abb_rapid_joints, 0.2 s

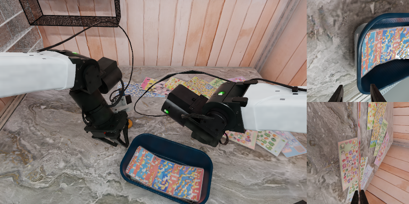R joints 50 86 58 -52 49 -14, 277 -169 141, 65 -40 -65, 56 -32 76, 2. L joints -31 95 69 -61 24 -9, 228 92 103, -16 -38 -91, -33 -85 41, 34. Camera -48 25 534, 71 -5 -70, -3 -100 4
T_ROB_R: MoveAbsJ [50.4,86.3,58.3,-51.9,49.3,-14.1], vmax, fine, tool0;
T_ROB_R: g_MoveTo 2.1;
T_ROB_L: MoveAbsJ [-30.6,94.8,69.1,-60.6,23.9,-9.3], vmax, fine, tool0;
T_ROB_L: g_MoveTo 34.5;

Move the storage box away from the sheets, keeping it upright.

T_ROB_R: MoveAbsJ [50.5,86.6,58.3,-51.9,49.2,-13.8], vmax, fine, tool0;
T_ROB_R: g_MoveTo 0.0;
T_ROB_L: MoveAbsJ [-31.1,95.4,68.6,-59.0,23.6,-9.8], vmax, fine, tool0;
T_ROB_L: g_MoveTo 34.0;
